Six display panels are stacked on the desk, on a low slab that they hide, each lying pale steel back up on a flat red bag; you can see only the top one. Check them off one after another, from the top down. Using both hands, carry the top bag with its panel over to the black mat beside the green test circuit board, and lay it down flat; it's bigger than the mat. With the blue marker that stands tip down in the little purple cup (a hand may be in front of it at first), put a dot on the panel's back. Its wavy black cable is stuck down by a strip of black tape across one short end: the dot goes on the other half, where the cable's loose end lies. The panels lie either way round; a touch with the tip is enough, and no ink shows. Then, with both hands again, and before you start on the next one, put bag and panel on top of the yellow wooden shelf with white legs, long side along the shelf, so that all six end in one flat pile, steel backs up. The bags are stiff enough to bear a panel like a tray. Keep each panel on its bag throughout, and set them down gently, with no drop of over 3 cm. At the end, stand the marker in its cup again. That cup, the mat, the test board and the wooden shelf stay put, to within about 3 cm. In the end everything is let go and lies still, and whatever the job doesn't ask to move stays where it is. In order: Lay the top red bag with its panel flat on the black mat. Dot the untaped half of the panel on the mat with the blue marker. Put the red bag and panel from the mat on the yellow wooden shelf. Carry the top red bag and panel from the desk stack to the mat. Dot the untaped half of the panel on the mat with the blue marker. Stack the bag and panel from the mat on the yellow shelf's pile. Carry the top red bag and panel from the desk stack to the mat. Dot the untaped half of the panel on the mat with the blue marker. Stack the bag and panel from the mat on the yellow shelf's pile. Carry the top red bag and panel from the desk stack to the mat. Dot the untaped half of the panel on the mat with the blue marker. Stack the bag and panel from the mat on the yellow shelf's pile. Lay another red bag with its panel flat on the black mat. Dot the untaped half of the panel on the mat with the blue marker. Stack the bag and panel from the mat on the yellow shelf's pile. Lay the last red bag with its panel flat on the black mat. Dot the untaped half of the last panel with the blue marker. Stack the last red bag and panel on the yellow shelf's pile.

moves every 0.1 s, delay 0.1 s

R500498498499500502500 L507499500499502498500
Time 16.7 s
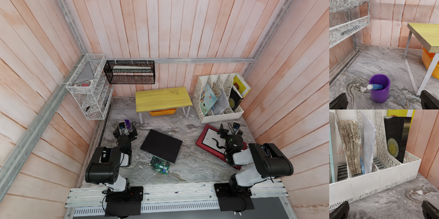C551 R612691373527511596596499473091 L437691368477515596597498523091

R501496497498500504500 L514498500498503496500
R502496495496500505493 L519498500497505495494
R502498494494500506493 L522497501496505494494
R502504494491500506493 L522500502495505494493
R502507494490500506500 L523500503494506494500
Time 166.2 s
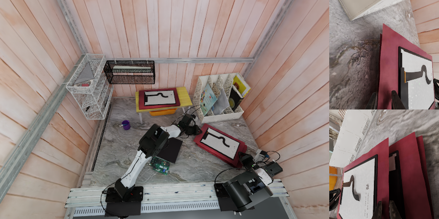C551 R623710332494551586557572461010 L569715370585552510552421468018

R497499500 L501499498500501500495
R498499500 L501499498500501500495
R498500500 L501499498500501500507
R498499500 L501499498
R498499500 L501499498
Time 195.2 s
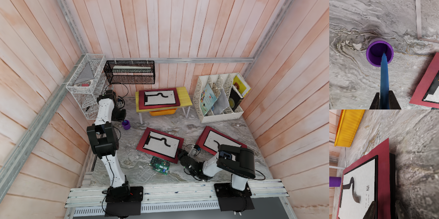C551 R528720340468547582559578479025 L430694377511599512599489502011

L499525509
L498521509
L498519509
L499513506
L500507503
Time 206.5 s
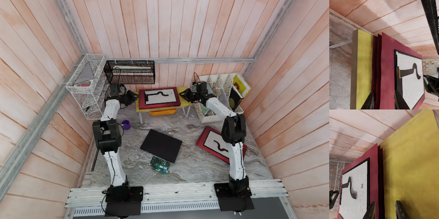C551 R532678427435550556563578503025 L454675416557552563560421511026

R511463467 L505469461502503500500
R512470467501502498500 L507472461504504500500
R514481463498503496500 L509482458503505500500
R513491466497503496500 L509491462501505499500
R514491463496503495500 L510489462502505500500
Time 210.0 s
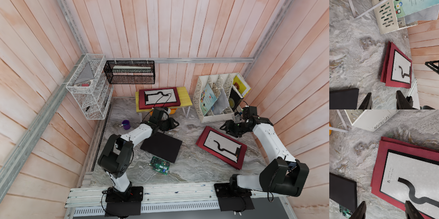C551 R598686356469588535585542468049 L526687367579553530559421483030

R525511464488500495500 L531502507501501499500
R526511463488500495500 L532502508502502499500
R532514459486501494500 L539503508502503499500
R523513463487500496500 L532503506
R521513463487500497507 L531504505501502499500
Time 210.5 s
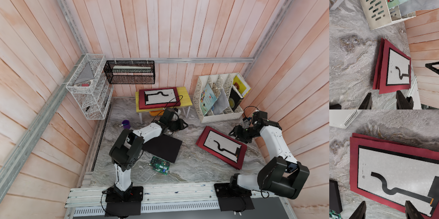C551 R611689348477593529587533462049 L541691366582552524557421477030

R522514462486500497507 L533504507501502499500
R527516459484502497500 L539506508501503499500
R518514464486501499500 L531505505
R515519465486501500500 L528512503500502500500
R513524465486502501500 L526517505500501500500
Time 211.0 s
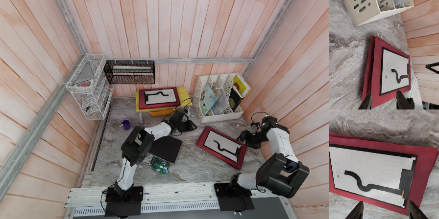C551 R623694340484596522587525457055 L555694366584552518555421473030

R512524467486503501500 L526519507500501500500
R511527472488503501500 L523524505500501500500
R509527478491501500500 L518523505500501499500
R506525480492501500500 L514518507
R504521484493501500500 L512515508
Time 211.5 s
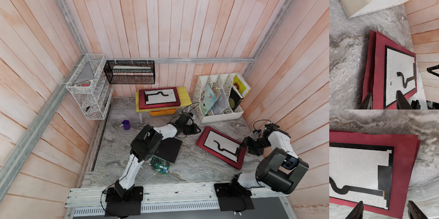C551 R629705333485598513585519451055 L563706366584553514555421471030

R503517487494501500500 L511511507502500498500
R502515488495501501500 L511508507
R500514487494502502500 L509507507
R499512487494502502500 L507506507
R497510488495501502500 L505504506
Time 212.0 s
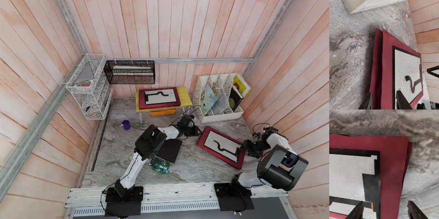C551 R631711333487598513585517450055 L566711366584552513554421470030

R496510488495501502500 L504503506
R495510489495501502500 L504503506
R495510489495500502500 L503504505
R494507489495501503500 L503503505
R494504488495501503500 L502501505
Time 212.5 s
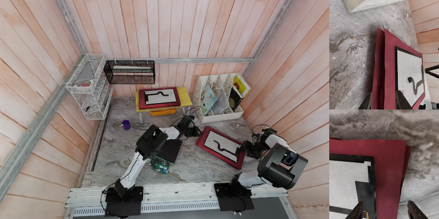C551 R632714333488598513585517450055 L566713366585552513553421469030

R494502488494501503500 L502500505
R493501487494501503500 L502500505
R492501487494501504500 L501500505
R492501487494501504500 L501500505
R492501487494501504500 L500500504
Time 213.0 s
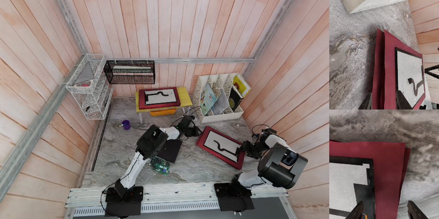C551 R632714333488598513585517450055 L567713367585551514553421469030

R493501489495501503500 L500500503
R495501492497500502500
R497500496
hold
hold
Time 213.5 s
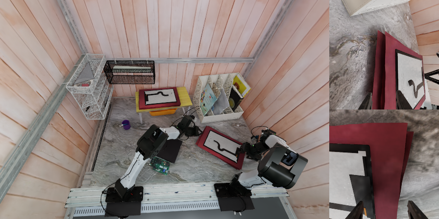C551 R630715329486599508584517449055 L567713368585551515553421470030

hold
R501499501
hold
R501499502
hold
R501499502
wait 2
R498500503500501500500 L501504499
R495501505 L501508499
R493501506500502500500 L501510499
R491501508 L501509500
R489501508 L501504500
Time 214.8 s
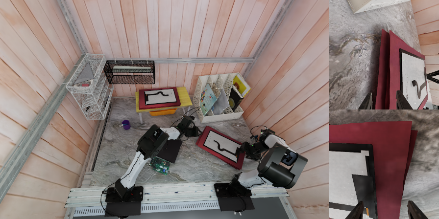C551 R629715330486599508584517448055 L567716368584552514554421470030

R488501509
R490501506
R489500507
R488500507
R486500508502502502500
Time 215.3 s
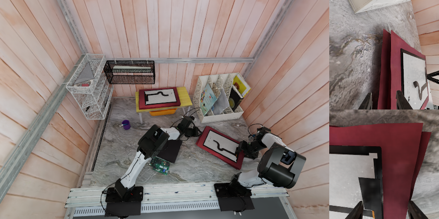C551 R627715332488599507584514448056 L567716368585551515553421470030

R489500507502502502500
R488500507502501502500
R487500508502500502500 L500501498
R486500509503498502500 L500501499
R488500508503499503500
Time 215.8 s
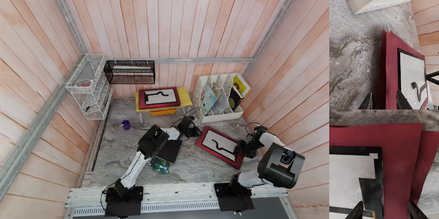C551 R624715333489599506584513448056 L568716368585551515553421470030

R490499506503500503500
R491499506503500503500
R491499506503500503500
R491499505503500503500
R492499505503500503500
R493499505502500503500
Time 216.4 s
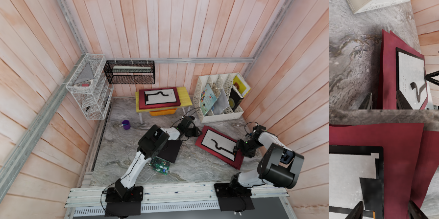C551 R623715334489599507585513448056 L568716368585551515553421470030

R494500504502500503500
R496500503
R497500502
hold
hold
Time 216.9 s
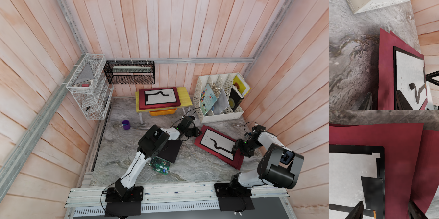C551 R622715335486599509584517448056 L568716368585551515553421470030

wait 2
R503497498502498501500 L501501498
R505493497504497502500 L502501497
R507488496509498503496 L502501497500500500495
R509485495512499503500 L501501498500500500495
R510486492513500503494 L501501498500500500494
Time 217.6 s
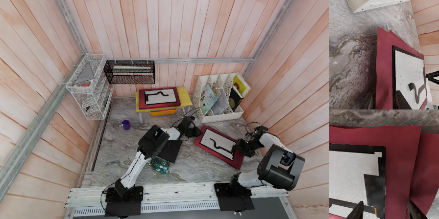C551 R623712335481597518583525450052 L568716367585551515553421470026

R509488491513501503494 L500501499500500500494
R509493491513501502494 L500501499500500500494
R509496492514501502495 L501500499500501500494
R511497494515502501494 L501500498500501500494
R512497496515502501494 L501499498500501499494
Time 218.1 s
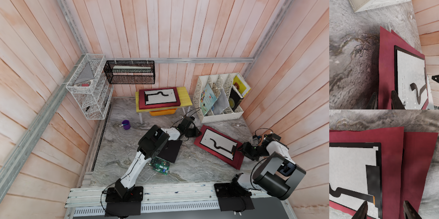C551 R625709332476590536578540451042 L568716368584552515554421470016

R513496497516502500494 L501499499500501499494
R514496497516502499494 L501499499500501499495
R513496496516502499494 L501499499500501499495
R513496496516502499495 L501499499500501499507
R513495496516503500494 L501499499
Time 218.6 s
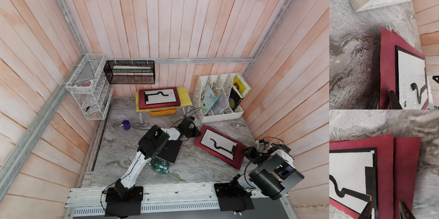C551 R629709331475580555572553455032 L568716368584552515554421470013

R512496496515504501494
R510498497516505503495 L501497500501501500500
R508501498516506505500 L501495500502501501500
R508502499517508505500 L501492500
R509502499517509504500 L501490500503500502500
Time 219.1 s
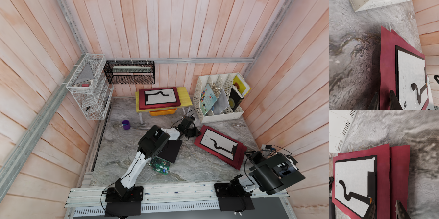C551 R632708330476565572563567460026 L568716368584552515554421470013

R510503499517509504500 L501488500503501503500
R512504498517510504500 L501485500503501504500
R511508497513509504500 L502483500504500504500
R509511496509509504500 L502483500505500505500
R506516499505506501500 L504482498505499505500
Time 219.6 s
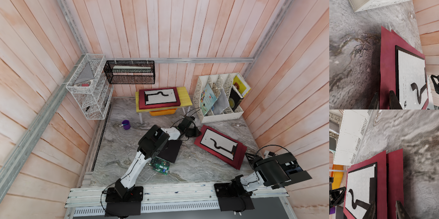C551 R634711329481548586550580466026 L568716368584553514554422470013

R503520500502503499500 L506481497505499506500
R504518501501502496500 L511481493505499505500
R507513501500501495500 L515482491504499505500
R507508500500501495500 L516483490504498504500
R506505500499500497500 L515484492504498503500
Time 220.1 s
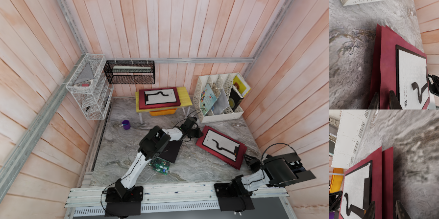C551 R634716330485545588551580468026 L572715365582555515557424469013

R503504499 L514486493503498502500
R501504498 L512485495503499502500
R500504498 L513485494503500502500
R498504498498500503500 L514486492503500501500
R498503498 L516487491504501500500
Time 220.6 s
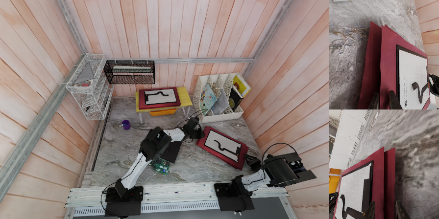C551 R635716330486546588553578468026 L574714364581557516559425470013

R498502498 L517488489503501500500
R498502498 L518488488503502500500
R497501499 L517488489503502500500
R496501499 L515489490503502500500
L509492495
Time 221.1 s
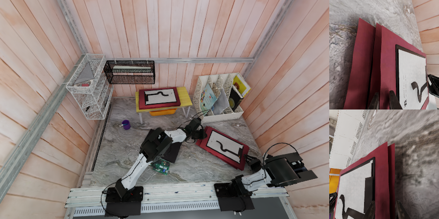C551 R635717329485547587551579466026 L578713360581556515558425467013

L503494502
R500500501501500499495 L503494502
R500500501501500499495 L502494502
R500499501501500499494 L502495502
R500499501501500499495 L502495502
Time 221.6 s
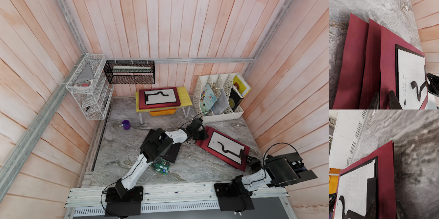C551 R635717329485547587552579466024 L578713360581557515558425468013

R500499501501500499495 L502495502
R500499501501500499507 L502496501
L502496501
L502496500
L502496500
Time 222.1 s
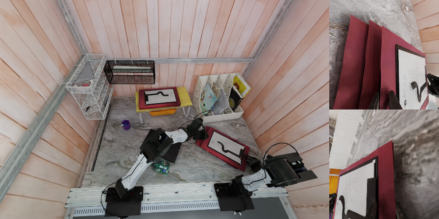C551 R635717329485547587551579466023 L578712361580557516559426467013

L502496500
L502496500
L502496500
L502496500
L502497500
L501497500
L501497500
L501497500
L501497500
L501497500
L501497500
L501498500
L501497500
L501497500
L501498500
L501498500
R500496500 L500497499498500497500
R501492500 L500497499496501496500
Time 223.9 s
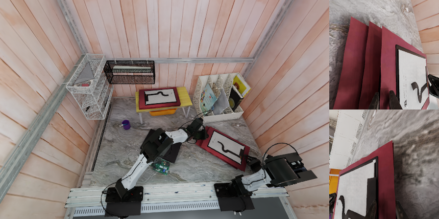C551 R635717329486546587552579467023 L578712361580557517559427467013

R501490500 L499497498495501495500
R500492500 L498498497494501496500
R499492500 L497500498494501496500
R498492499 L495501499494500496500
R497491499499500503500 L494501500494500495500
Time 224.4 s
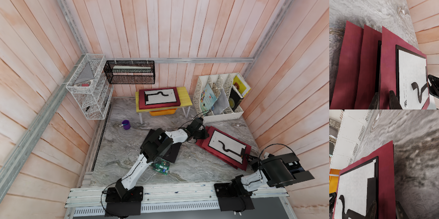C551 R636713330487546588554577467023 L579711362582555517557425466013

R497492499499500504500 L494502500494500496500
R496495499499501505500 L493503499494500497500
R496498499499501506507 L493505498494500498500
R496499499499502506500 L493506498494500499500
R496500499499502507500 L493506498493500499500
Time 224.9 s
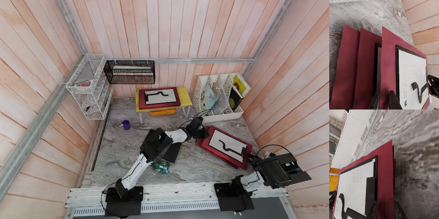C551 R636711330487546588557576468019 L579710362584552517554423466013

R496500499498502507507 L493506498493500500500
R496501499498502507500 L494506498494500500500
R497501499499502506500 L495504498495500500500
R499501499499502505500 L497502498497500500500
R500500499499501503507 L499501498
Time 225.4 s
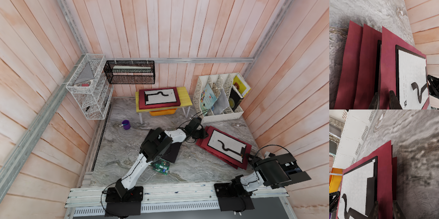C551 R635711330486546587553578467018 L577711362584552515554421470013

hold
hold
L501498499
hold
hold
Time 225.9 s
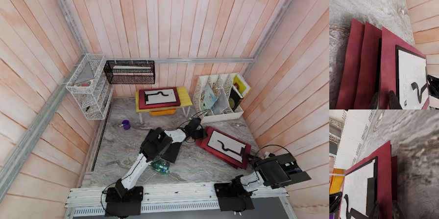C551 R634711329485547587552579467017 L577712362584552514554421471013

hold
hold
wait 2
R496493501500502502500 L495490500
R490486502499503504507 L489482501
R480483507499501505500 L478480504500498500500
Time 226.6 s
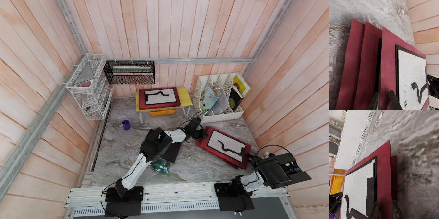C551 R634710329486547587550579466016 L577710361584552514554421471013

R471485512498499507500 L468482507500495501500
R469494516497496507500 L464491508499493501500
R471501519497495506500 L465497509500492501500
R475504521497495504500 L468501510500491500500
R479504523498495502500 L471501510502491500500
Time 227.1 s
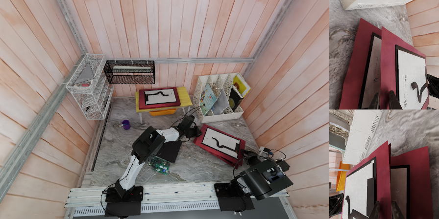C551 R623706335477549584550580467016 L563706363582554520557421477013

R480502525500495501500 L471498511503490499500
R480501528501495499500 L470496512504490499500
R478499530502495498500 L468496512504490499500
R478497532503495496500 L467494512504490498500
R476495533505494496500 L467492512505490498500
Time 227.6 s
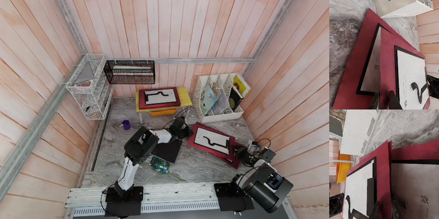C551 R611708344466552578551580469015 L548708364578555529561422486013

R476494533506494495500 L466492512505491498500
R474494534506495495500 L465492511506491498500
R472492535507495494500 L464491511506492497500
R484490528508498494500 L477489510507495497500
R484489527509499494500 L477488510507496497500
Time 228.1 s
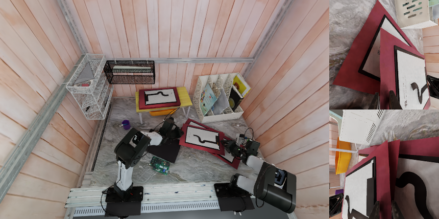C551 R596710352456554572554580474015 L532709365573556538563422495013

R480488528510500494500 L474488510508497497500
R484489525509500494500 L478488508507498497500
R481488524510501494500 L476488507507500497500
R477487524511502494500 L473487507508501497500
R483487522510503494500 L478488506507501497500
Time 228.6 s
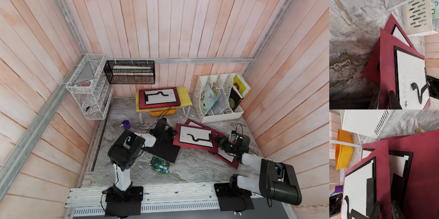C551 R585710357453554570557579478015 L520709365571556543563422498013

R481487520510504494500 L476487504507503497500
R478486519511505494500 L474487504508504497500
R470487517511506495500 L466488501508505497500
R469487514511507495500 L465488500508506497500
R471486510512509496500 L467488500508508497500
